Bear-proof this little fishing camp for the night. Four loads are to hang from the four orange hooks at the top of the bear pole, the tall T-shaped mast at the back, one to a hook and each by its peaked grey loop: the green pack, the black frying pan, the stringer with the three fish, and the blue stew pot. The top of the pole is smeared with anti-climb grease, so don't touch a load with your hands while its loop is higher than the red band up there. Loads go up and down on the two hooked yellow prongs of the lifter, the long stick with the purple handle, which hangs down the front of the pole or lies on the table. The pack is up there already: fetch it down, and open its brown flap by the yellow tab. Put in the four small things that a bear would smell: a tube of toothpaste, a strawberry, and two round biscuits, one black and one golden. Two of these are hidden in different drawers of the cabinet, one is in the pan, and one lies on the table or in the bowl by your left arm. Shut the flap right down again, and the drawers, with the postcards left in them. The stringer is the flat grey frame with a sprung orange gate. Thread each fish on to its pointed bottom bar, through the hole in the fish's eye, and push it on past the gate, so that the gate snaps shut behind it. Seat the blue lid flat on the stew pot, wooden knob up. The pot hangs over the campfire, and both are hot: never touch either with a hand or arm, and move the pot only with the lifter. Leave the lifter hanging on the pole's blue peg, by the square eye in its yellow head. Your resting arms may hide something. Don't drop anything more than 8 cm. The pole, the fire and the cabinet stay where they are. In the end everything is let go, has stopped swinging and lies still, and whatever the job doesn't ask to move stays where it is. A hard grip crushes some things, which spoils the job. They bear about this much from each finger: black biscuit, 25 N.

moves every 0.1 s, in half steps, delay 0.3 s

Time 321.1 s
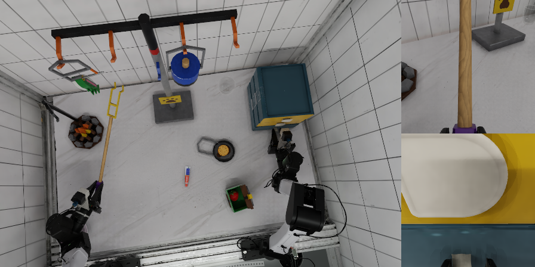C579 R583782310492531595600500508027 L406759253536527589593499463020

R497504499499500503492
R502502499499500503492
R502502499499500503493
R502502499499500503495
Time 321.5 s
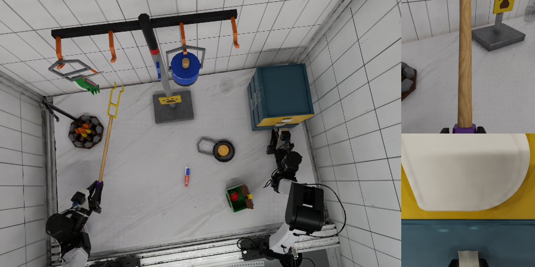C579 R582783310491533594600501509017 L406759253536527589593499463020

R502502499498500501506
hold
hold
hold
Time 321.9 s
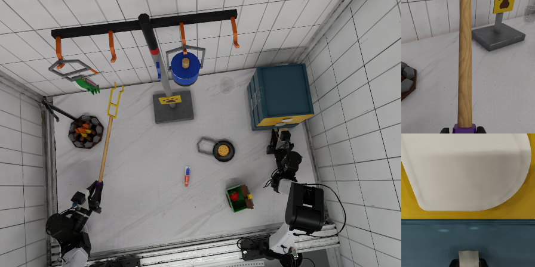C579 R582783310491533594600501509017 L406759253536527589593499463020

hold
R501502482
R500502465
R500504445496498500500
R500508430493496499500
R500508419488496498500
R500508415484496498500
R500508409480496498500
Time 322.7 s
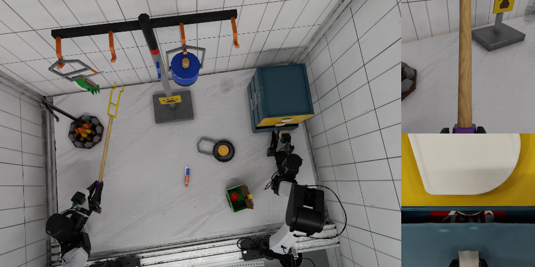C579 R582783306491533594600501509017 L406759253536527589593499463020

R501510406479494496500
R500510404479494496500
R498510405479494496500
R497510432485494496500
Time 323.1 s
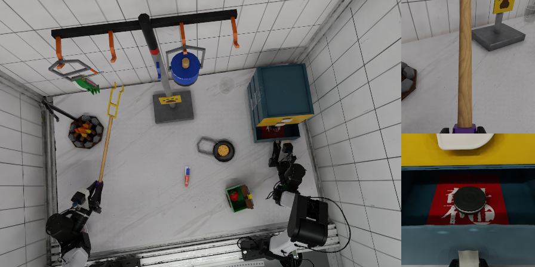C579 R583783294491539592600502509017 L406759253536527589593499463020

R495510437485494496500
R494508441487494495500
R494510435487494495500
R493508449489494496500
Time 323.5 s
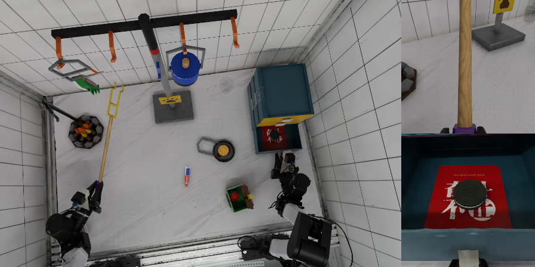C579 R584783283491547588600503509017 L406759253536527589593499463020

R495506459492494497500
R497504462494496496500
R497502462495498498500
R498502464
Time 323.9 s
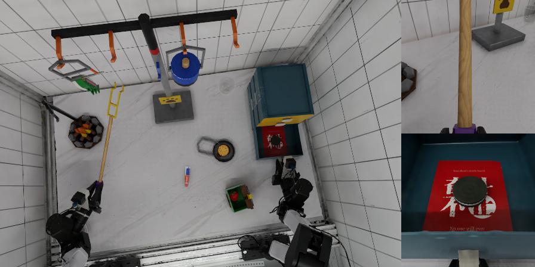C579 R584783276491551585600502509017 L406759253536527589593499463020

R499500468
R500498470497500497500
R500496470
R501496476
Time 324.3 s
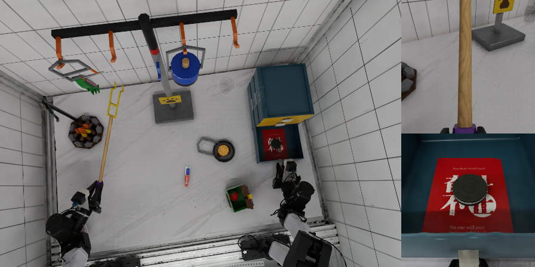C579 R585783273491553584600503509017 L406759253536527589593499463020

R501498482
R502496488
R502496490
R502496490
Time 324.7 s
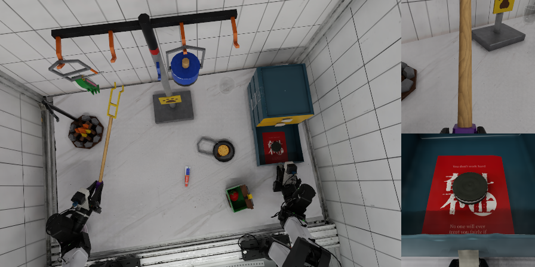C579 R585783270491555583600503509017 L406759253536527589593499463020

R502496490
R501496493
R501496497
R500496500
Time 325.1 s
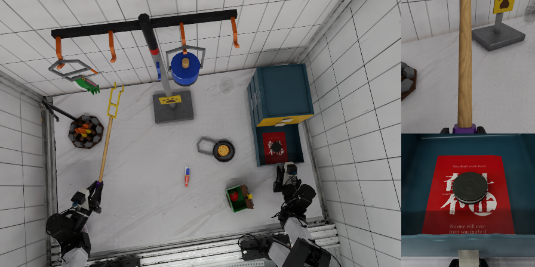C579 R585783269491556583600503509017 L406759253536527589593499463020

R501496502
R501496502
R502496504
R502496504
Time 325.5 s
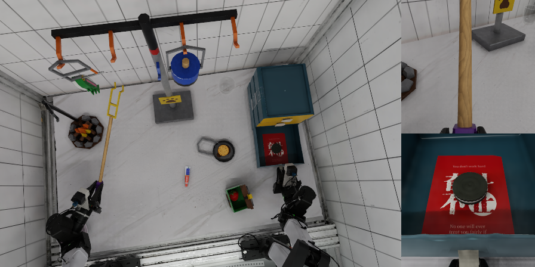C579 R585783268491555583600503508017 L406759253536527589593499463020

R502496504
R502496504
R502496504
R501496502
R502496504503500497518
R502496504501500497517
R499498503502500499511
hold
R496502500
R497504497
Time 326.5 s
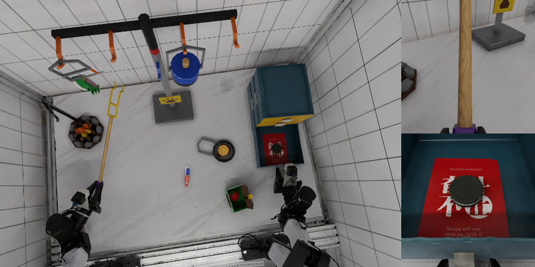C579 R586783268493554584600500508033 L406759253536527589593499463020

R497504497
R497504497
R495504498
R497504497
R497504497
R497504497
R497504497
R497504497
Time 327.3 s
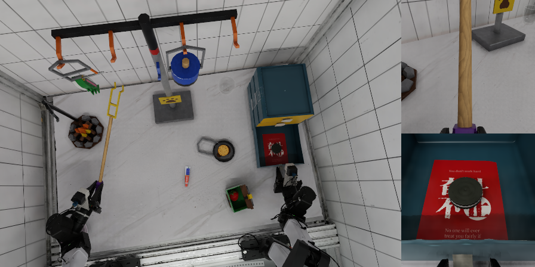C579 R586782269494554584600500508033 L406759253536527589593499463020

R497502499
hold
hold
hold
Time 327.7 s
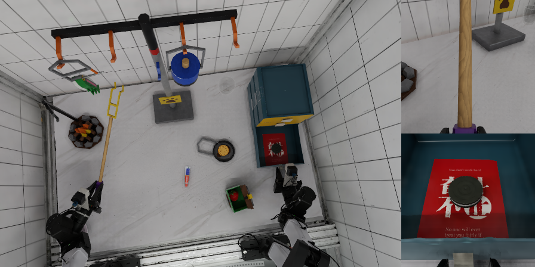C579 R586782268493554584600500508033 L406759253536527589593499463020

hold
hold
R501474491500500500500
R502448480499500503500
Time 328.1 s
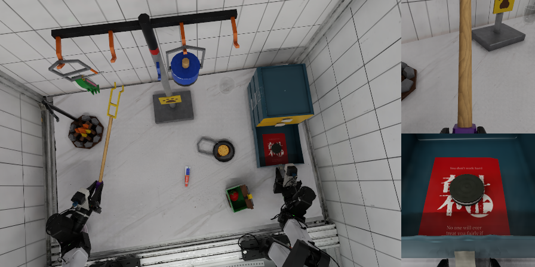C579 R586783268493555583600501508033 L406759253536527589593499463020

R492464456487514514500
R483498435470526526500
R467548418445534543507
R459576409425538554507
R465542428417536549509
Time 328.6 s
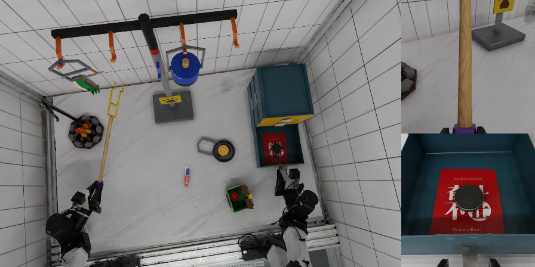C579 R585775265494553585600503506033 L406759253536527589593499463020

R478488455417534540505
R507430491436530519506
R526412504449528502500
R540414507459530491506
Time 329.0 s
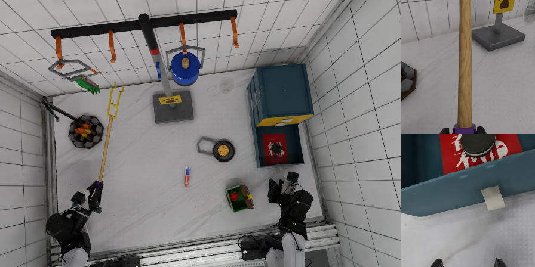C579 R578780256489574566596525488043 L406759253536527589593499463020

R548412516465532485500
R554418535470540480500
R558420554473550479500
R545458564473556483500
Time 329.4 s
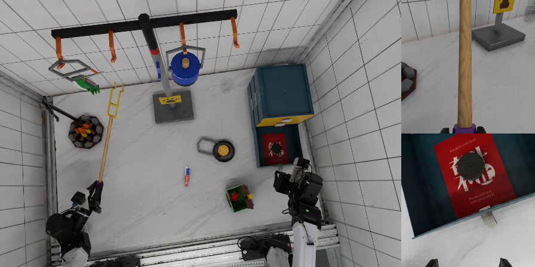C579 R582762262494585553593524472050 L406759253536527589593499463020

R536488567473564488500
R518524557473560492500
R511540550475558493500
R501550539480552493500
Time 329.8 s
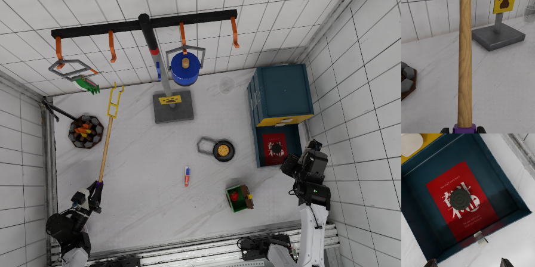C579 R587750275509590544587515453051 L406759253536527589593499463020

R497552534482546495500
R493556534484542494500
R490558537484540494500
R498536525489530494500
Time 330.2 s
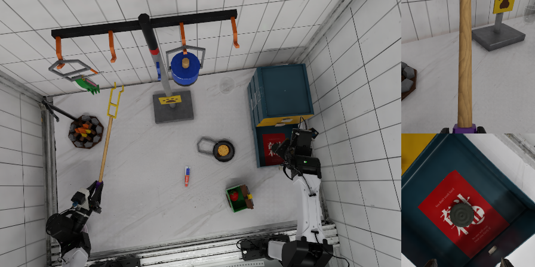C579 R585758285517594528573507432051 L406759253536527589593499463020

R507514510494520492500
R514496498498512490500
R517488499498508490500
R514490498498504490500
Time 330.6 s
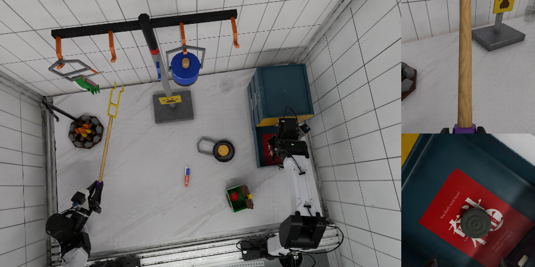C579 R581767291519596519562503421051 L406759253536527589593499463020

R515488500498504490500
R513494499499502492500
R508498499498500494500
R504502498
